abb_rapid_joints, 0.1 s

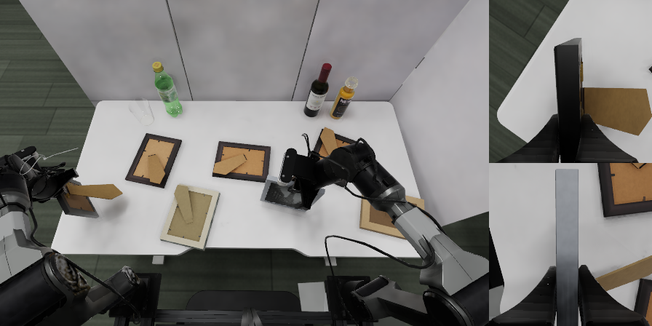R joints 27 84 -66 14 65 -54, 253 -122 210, 10 35 -93, 97 -22 2, 13. L joints 38 77 -60 1 59 3, 228 496 199, 18 21 -96, 60 -80 -6, 13. Camera 3 -5 848, 44 2 -90, 3 -100 -1
T_ROB_R: MoveAbsJ [27.1,84.1,-66.1,14.1,64.6,-54.3], vmax, fine, tool0;
T_ROB_R: g_MoveTo 13.0;
T_ROB_L: MoveAbsJ [38.0,77.5,-59.8,1.2,58.9,3.4], vmax, fine, tool0;
T_ROB_L: g_MoveTo 13.5;

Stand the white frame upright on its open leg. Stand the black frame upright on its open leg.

T_ROB_R: MoveAbsJ [27.6,84.4,-67.4,12.8,65.1,-62.9], vmax, fine, tool0;
T_ROB_R: g_MoveTo 0.0;
T_ROB_L: MoveAbsJ [40.6,77.7,-62.4,-2.4,60.4,-5.7], vmax, fine, tool0;
T_ROB_L: g_MoveTo 0.0;
